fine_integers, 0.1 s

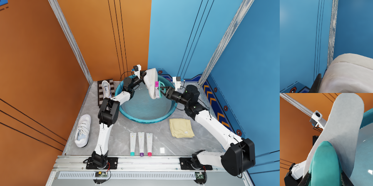R 358 -70 338, 58 81 -8, 42 -39 -82, 45. L 539 -10 333, 43 -81 40, -90 -44 8, 15. Camera -124 57 882, 64 1 -77, 1 -100 0
35776,-6957,33770,-17367,163,-9243,4471,53885,-987,33307,11858,-6434,17149,1465

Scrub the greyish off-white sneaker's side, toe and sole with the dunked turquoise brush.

39225,-6987,33448,-17437,-202,-8605,3420,53721,-1249,33306,11817,-6562,17026,0
